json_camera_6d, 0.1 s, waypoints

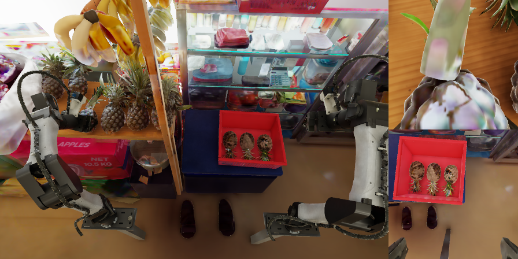R 442 -20 747, 1 7 100, 100 0 -1, 93. L -454 -38 892, 21 -8 98, 96 21 -19, 76. Camera 1555, 0 -55 -84
{"right": {"position": [0.442, -0.020, 0.747], "rotation": [-0.001, -0.998, 0.069, 1.000, -0.001, -0.008], "gripper": 0.093}, "left": {"position": [-0.454, -0.038, 0.892], "rotation": [0.187, -0.975, -0.117, 0.961, 0.206, -0.186], "gripper": 0.076}}

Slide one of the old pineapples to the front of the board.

{"right": {"position": [0.442, -0.020, 0.747], "rotation": [-0.001, -0.998, 0.070, 1.000, -0.001, -0.008], "gripper": 0.093}, "left": {"position": [-0.454, -0.042, 0.887], "rotation": [0.193, -0.974, -0.121, 0.960, 0.213, -0.180], "gripper": 0.036}}
